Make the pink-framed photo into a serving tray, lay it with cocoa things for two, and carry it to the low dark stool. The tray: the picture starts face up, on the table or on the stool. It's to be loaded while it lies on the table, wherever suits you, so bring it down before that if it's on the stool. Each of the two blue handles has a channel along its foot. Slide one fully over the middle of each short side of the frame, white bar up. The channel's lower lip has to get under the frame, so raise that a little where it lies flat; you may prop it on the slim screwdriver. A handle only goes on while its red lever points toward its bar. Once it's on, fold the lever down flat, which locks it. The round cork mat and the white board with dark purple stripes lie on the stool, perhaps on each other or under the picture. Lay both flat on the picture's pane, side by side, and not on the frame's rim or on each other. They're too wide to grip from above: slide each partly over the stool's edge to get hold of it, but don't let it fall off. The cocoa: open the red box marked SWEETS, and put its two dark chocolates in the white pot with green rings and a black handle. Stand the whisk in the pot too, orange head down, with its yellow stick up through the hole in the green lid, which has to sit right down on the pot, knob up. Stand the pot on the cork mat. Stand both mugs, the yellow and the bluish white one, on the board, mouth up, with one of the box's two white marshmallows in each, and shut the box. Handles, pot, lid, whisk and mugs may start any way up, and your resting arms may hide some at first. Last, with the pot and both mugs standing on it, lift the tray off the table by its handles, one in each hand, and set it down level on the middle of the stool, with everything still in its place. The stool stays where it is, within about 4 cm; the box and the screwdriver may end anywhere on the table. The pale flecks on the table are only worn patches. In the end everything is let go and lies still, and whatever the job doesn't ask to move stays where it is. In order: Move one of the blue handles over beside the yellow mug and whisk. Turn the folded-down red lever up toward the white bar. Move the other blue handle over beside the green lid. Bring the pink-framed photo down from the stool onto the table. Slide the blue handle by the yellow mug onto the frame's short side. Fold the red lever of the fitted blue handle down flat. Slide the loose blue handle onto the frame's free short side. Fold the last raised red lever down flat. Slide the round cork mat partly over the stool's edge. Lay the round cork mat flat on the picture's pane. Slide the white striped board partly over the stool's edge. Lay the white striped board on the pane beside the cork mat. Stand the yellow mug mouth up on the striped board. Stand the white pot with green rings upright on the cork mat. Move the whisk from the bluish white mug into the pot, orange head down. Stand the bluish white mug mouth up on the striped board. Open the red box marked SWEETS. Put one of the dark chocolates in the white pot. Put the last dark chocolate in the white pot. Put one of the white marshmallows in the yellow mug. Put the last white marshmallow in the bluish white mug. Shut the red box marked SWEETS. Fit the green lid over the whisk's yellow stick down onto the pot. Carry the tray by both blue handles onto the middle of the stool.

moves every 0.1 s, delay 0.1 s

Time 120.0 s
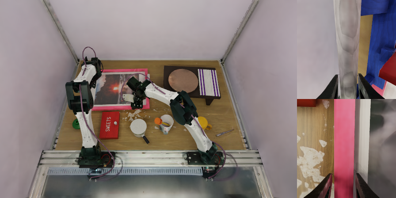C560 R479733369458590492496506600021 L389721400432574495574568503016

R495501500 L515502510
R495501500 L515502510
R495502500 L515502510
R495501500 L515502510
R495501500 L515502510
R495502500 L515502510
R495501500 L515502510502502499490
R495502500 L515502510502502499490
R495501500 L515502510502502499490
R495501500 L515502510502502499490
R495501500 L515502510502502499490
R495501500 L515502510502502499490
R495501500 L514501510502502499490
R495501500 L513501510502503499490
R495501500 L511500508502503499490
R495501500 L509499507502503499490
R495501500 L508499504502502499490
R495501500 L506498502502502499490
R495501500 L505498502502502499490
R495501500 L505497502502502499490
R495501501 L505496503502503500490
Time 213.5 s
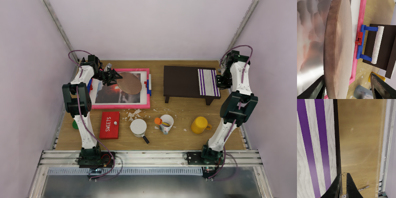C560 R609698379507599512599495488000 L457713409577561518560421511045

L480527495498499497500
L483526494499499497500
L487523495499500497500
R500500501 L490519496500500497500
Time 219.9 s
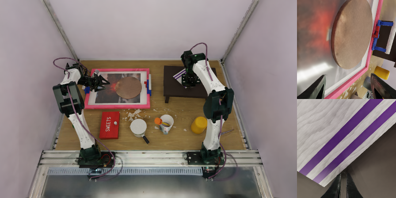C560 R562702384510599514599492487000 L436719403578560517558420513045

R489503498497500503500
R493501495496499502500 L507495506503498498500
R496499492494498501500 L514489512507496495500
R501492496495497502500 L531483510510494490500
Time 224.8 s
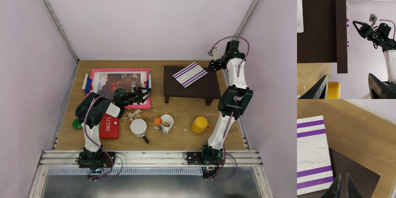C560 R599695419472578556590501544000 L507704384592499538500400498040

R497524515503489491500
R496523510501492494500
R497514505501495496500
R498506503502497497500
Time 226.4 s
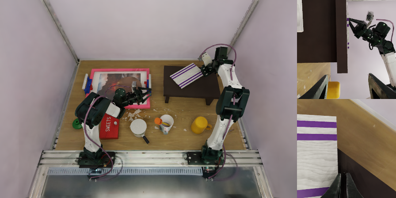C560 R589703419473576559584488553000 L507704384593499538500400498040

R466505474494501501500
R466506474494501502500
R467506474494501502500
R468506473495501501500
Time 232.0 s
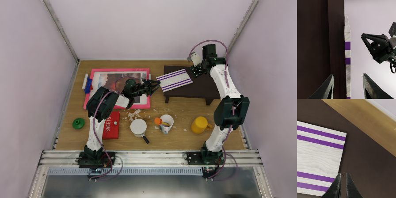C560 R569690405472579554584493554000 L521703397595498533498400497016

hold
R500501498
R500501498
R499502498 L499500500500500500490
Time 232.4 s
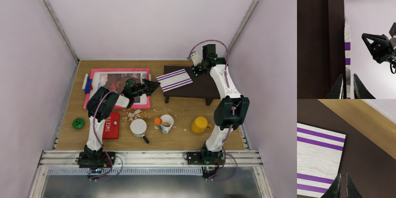C560 R569689405472579555584492554000 L521703398594498533498400498005

R500501498
R500502498
R500501498
R500501498
R500501498
R500501499
R500501498
R500501499
R500501499
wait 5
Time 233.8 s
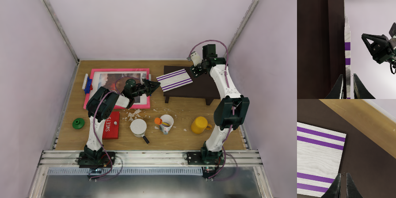C560 R569690405472579554584493554000 L521703398594498533498400498005

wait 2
L500500499500500500528
L500500499500500500528
L500500499500500500524
hold
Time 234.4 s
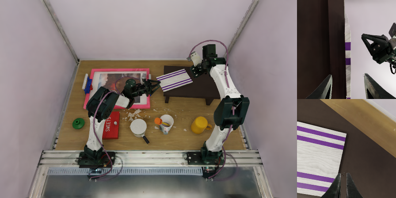C560 R569690405472579554584493554000 L521703398594498533498400498031

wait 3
L501501500
L502501501
L505501502
L507501503
L510500504
L513500505
L514499505
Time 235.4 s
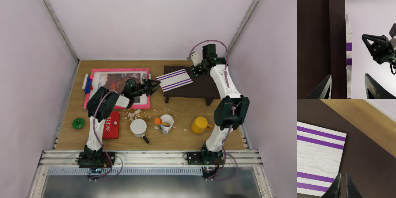C560 R569690405472579554584493554000 L521703398594498533499400498031

L513498504
L510499504
L507499504
L506499504
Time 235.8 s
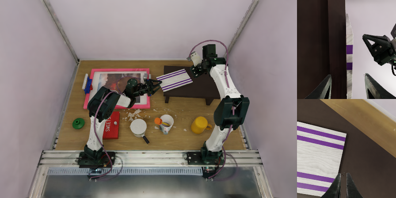C560 R569690405472579554584493554000 L523703398594498533499400498031

L506499503
L506499503501500500474
L506499503501500500474
L504499501501500500484
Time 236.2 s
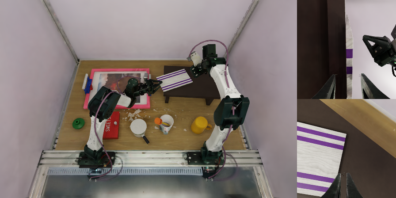C560 R569690405472579554584493554000 L524703399594498533499400498013

L502501500
hold
hold
L500500499500500500495
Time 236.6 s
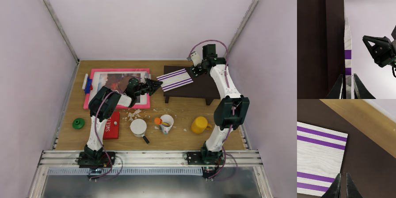C560 R569690405472579554584493554000 L525703399594498533499400498005

L500500500500500500495
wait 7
R503501491497507501514
R506502482494514502508
R508503463489523504521 L499498499
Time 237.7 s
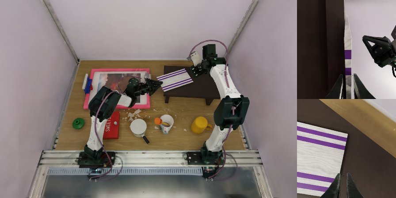C560 R569690405472579554585493553006 L525703399594498533499400498005

R510503445486530506512 L498496498
R509502428483535507529 L496491497499501501496
R508500420483539508519 L493486495
R509505420483540508528 L487477493498500501496
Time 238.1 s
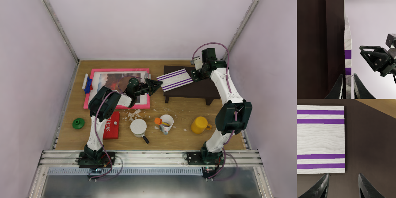C560 R571690392482585550595502530034 L525703399594498533499400498005

R510513420481540507517 L481467492498498501496
R511520424481539507522 L470462492497495502496
R511522428481538506512 L463459492497492502496
R510528428481538506517 L453464497496487503496
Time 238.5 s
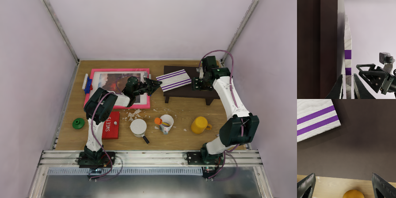C560 R571691373492591542599511495063 L522699396594502534502400502005

R510531427481538506510 L447473500495484504496
R510536427481536505512 L446482501493483505496
R510538429482534505506 L446489501492482506496
R509534438484529503508 L448491501492482506496
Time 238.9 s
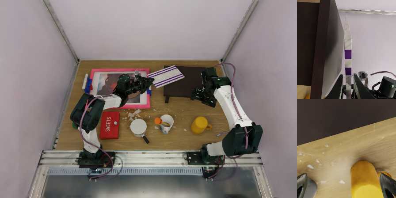C560 R573699355498596528591514461079 L509692397589508546505400508005

R508530447486525503500 L449491500492483506496
R506523457488520503505 L450490499493483505496
R506520462490518502500 L450492499493483505496
R505518466490515502500 L450494498493483505496
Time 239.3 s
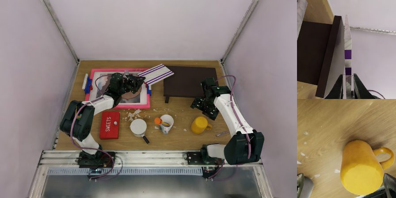C560 R574707342500599517579510439087 L493690398578518560509402519005

R504517467491513502500 L451496497493483506496
R503514472492510502500 L450498497492483506496
R503512475492507502500 L449500496492483506496
R502508480494505501500 L447502496492483506496
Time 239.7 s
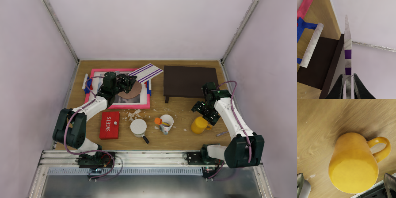C560 R575710338501599513573509432087 L480690399566527570510404528005

R501507482494504501500 L446503496492482506496
R501506482494503501500 L446504496492482506496
R501506483494502501500 L447504496493482506496
R501506483494502501500 L447504497493482506496
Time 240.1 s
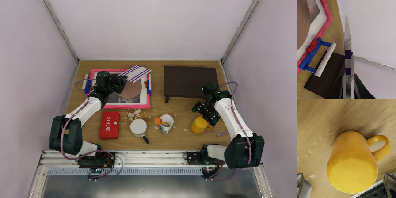C560 R575710338500599513572509431087 L467692399554536576510408537005

R501506483495502500500 L448503497494482506496
R501505485495502500500 L448503497494482506496
R500502490497501500500 L449501498495482506496
R500501495 L449499498496482506496
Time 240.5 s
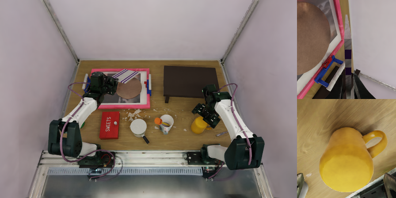C560 R575711335500599510571507430087 L452697398538548579509413548005

R500501498 L449498499497482506496
L449495500497482506496
L449493502498482506496
L452490504500484506496
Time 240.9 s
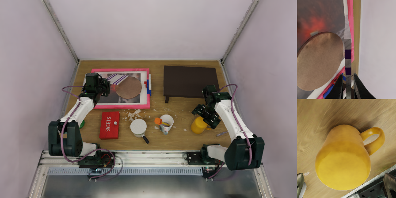C560 R575711334500600509571506429087 L436702397519557580505418558005

L455491506501485506496
L464499505501488504496
L472507505500491503496
L482513503500494502496
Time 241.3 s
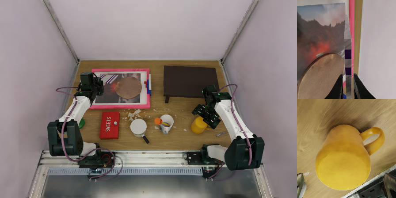C560 R575711334500600509571506429087 L426703397508559580502419559005

L488515501501496501496
L492512500502497501496
L493511498502498501496
L493506500502498501514
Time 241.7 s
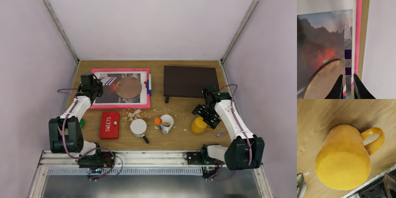C560 R575711334500600509571506429087 L424708398505561579501421561005

L493503501
L493500503501498500516
L493498504500498500505
L493491509502498500522
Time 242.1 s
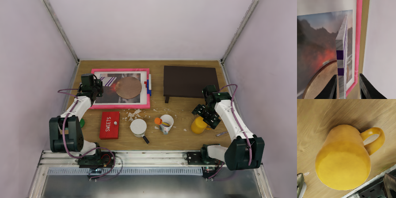C560 R575711334500600509571506429087 L424708398505561579501421561020

L493483514505498501520
L493488509506498501518
L493498501505498500506
L494511492504498500500
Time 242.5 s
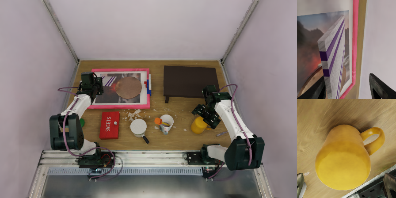C560 R575711334500600509571506429087 L423707401505560580501420560043

L494521486503498500500
L494528482
L494523484504498500500
L494519487505498500500
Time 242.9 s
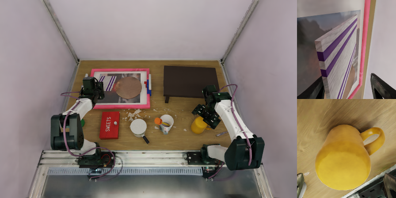C560 R575711334500600509571506429087 L424716396505562579501421562045

L493519488505498501500
L493517491505498501500
L493517494505498500500
L493518496504498500500
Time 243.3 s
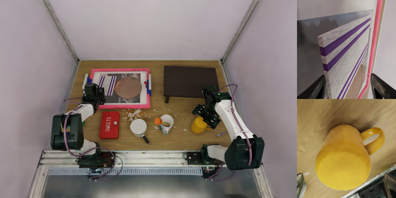C560 R575711334500600509571506429087 L424723392505561579501421561045

L493519496503498500500
L494518492
L494516489502498500500
L494511481501498500500
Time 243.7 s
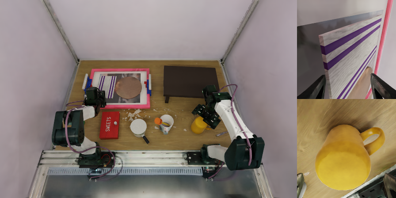C560 R575711334500600509571506429087 L424730391505561579501421561045

L494508476499498500500
L494500470498499500500
L495495462496499500500
L495479465498499500500
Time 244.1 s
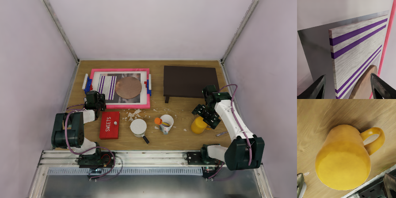C560 R575711334500600509571506429087 L423731386504561579501421561045

L496467471500499500500
L496471478500499500500
L496481482499499499500
L496493488497499499500
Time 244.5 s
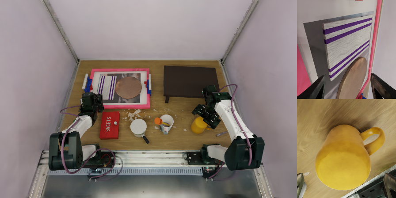C560 R575711334500600509571506429087 L423720380504558582501418558045

L496498492497499499500
L497498496
L497496498
L497494499
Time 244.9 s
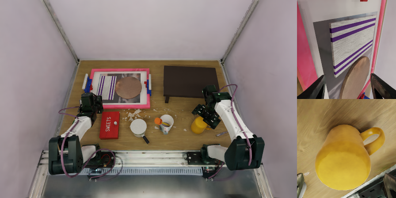C560 R575711334500600509571506429087 L423721377503561579501421561045

L497494500
L497494500
L499494500
L500497500
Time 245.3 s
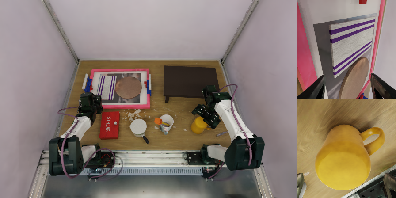C560 R575711334500600509571506429087 L422720377503560580500420560045

hold
hold
hold
hold
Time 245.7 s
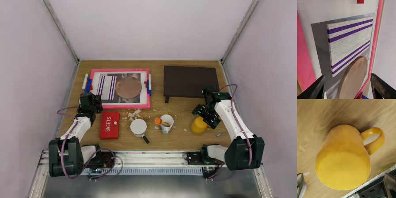C560 R575711334500600509571506429087 L422719377503560580500420560045

R500503504501505500500
R499506507503509501500
R499514507503514501500
R499521507503518501500
R499525507502518501500
R499526508503517501500
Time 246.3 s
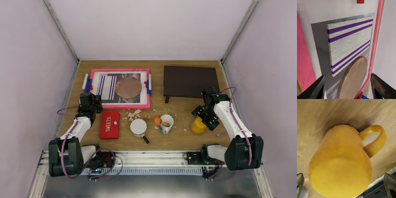C560 R575716333501600508563505422087 L422719377503560580500420560045

R499524510503512501500
R499522510503508501500
R499520508502505501500
R499518507501503501500
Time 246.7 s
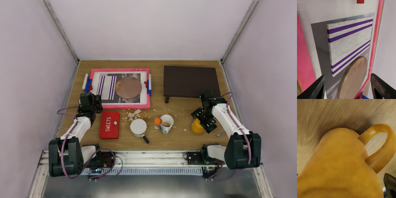C560 R575723334502600508554505416087 L422719377503560580500420560045

R499514505
R499511505
R498507505
R498504505
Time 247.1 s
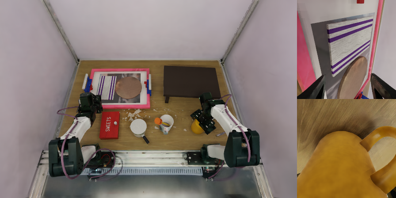C560 R575727334502600507553505416087 L422719377503560580500420560045

R498502505
R499502504
R499502503500501501460
R499502503500501501460
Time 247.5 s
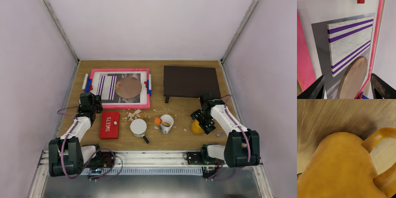C560 R575727334502600508553506415078 L422719377503560580500420560045

R499502502500501500460
R499502502500501500460
R499502502500501500460
R499502502
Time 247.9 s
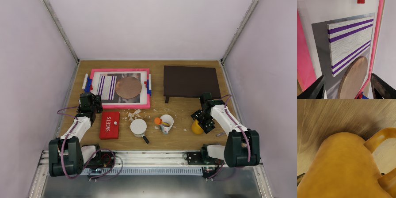C560 R575727334502600508553506415078 L422719377503560580500420560045

R499502502
R499501502
R499502502
R499502502
R499502502
R499501502
R499501502
R499502502
R499502502
R499502502
R499501502
R499501502
R499499500499501500490 L506503496497502498500
R499497497498501500490 L512505492493504495500
R499491497 L523503489488509491500
R498485497 L534498487485513487500
R494472509506499503490 L549485487482518482510
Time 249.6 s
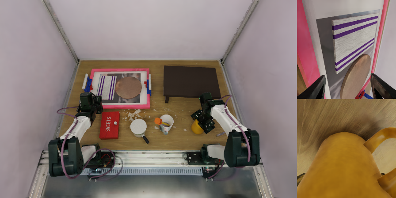C560 R575727334502600507552505414078 L425719376509564576500423564045

R489461521514498505490 L562478485479523478510
R479454528527494510490 L573472483475527474513
R470452530537491513490 L578469480472528471507
R461452525542487516490 L581468477469530470512
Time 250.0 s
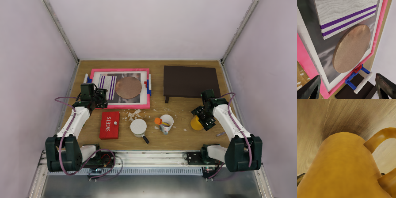C560 R573719338498598521552519416078 L440710378533568565502430572059

R457454523545484518490 L582466473467530470508
R455453520544483519490 L580464471467531470511
R454448519544482520490 L579461468466530470507
R450440521542480520490 L577459468466530470511
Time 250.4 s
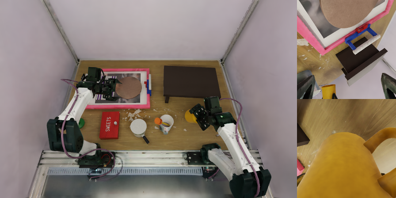C560 R563708341479580556555557439078 L464699379565567536510446583072

R448435523541479520490 L575457469467530471508
R444434526536477519490 L570457473470529473510
R442434527533476519490 L564457476474527476506
R435434532529474518490 L548464478479521481506
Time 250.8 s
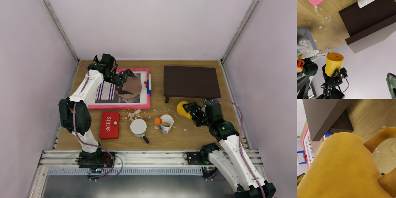C560 R551696344456554571551581471078 L487688378584554501524461589085

R429435536525473517490 L535470479483515485500
R423442542521473516490 L518480477485509490500
R419441546520473516490 L509485479487505493500
R421446544519476516490 L505489481489504495500
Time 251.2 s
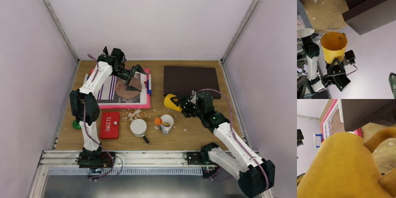C560 R531691355433543560546588489078 L497681377589543485532465588089

R423453539517477515490 L505491484491503496500
R438457527517482513490 L505492486492503496500
R453461520515486511490 L505493487492502496500
R471463510514491510490 L505494488493502497500
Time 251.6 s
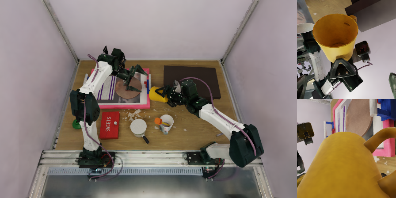C560 R515690364422538549542591497078 L498680375590541483532466589089

R481461505514493509490 L503496491494501498500
R486460503513495508490 L501498494496501499500
R487463502512495507490 L500499498
R488464502512496507490
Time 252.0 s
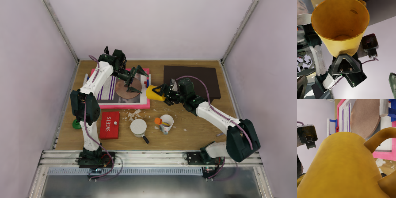C560 R512690365419535548540592500078 L499679372590537479533471590089

R488465502512496507490
R489468502511496506490 L499501502
R493475502508497504490
R497485501505499502490
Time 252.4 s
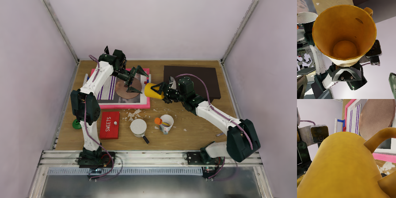C560 R509684366417528547535593507078 L499679372590537479533471590089

R500494500503500501490
hold
R502502499
R502504498
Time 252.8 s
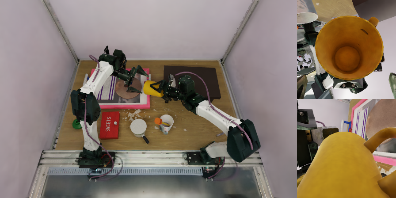C560 R509680366415524548533594511078 L499679372590537479533471590089

R502505499
R502507499
R502507499
R502508499
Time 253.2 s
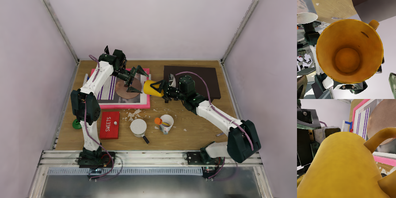C560 R509680366415524548533594512078 L499679372590537479533471590089

R501505500
R501503500
hold
hold
